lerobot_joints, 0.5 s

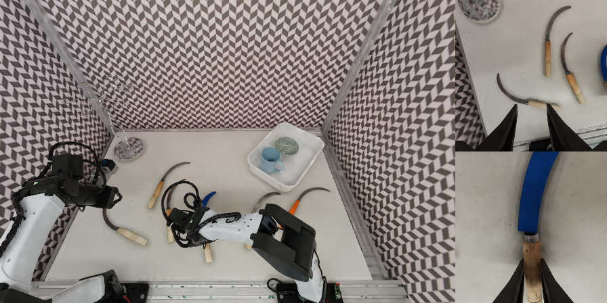R joints 66 114 75 -43 12 51, 186 37 20, 22 4 -97, 25 -97 2, 22. L joints 14 69 61 -59 10 24, 269 342 173, 40 -8 -91, -20 -98 0, 45. Camera -42 -57 798, 63 1 -78, 0 -100 -1
{"right_j1.pos": 66.4, "right_j2.pos": 113.9, "right_j3.pos": 75.3, "right_j4.pos": -43.4, "right_j5.pos": 11.8, "right_j6.pos": 51.1, "right_grip.pos": 23, "left_j1.pos": 14.4, "left_j2.pos": 69.1, "left_j3.pos": 60.8, "left_j4.pos": -59.3, "left_j5.pos": 10.5, "left_j6.pos": 23.7, "left_grip.pos": 47}

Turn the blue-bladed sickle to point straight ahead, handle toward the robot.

{"right_j1.pos": 66.4, "right_j2.pos": 113.4, "right_j3.pos": 75.0, "right_j4.pos": -42.5, "right_j5.pos": 12.9, "right_j6.pos": 52.0, "right_grip.pos": 0, "left_j1.pos": 14.4, "left_j2.pos": 69.1, "left_j3.pos": 60.8, "left_j4.pos": -59.3, "left_j5.pos": 10.5, "left_j6.pos": 23.7, "left_grip.pos": 48}
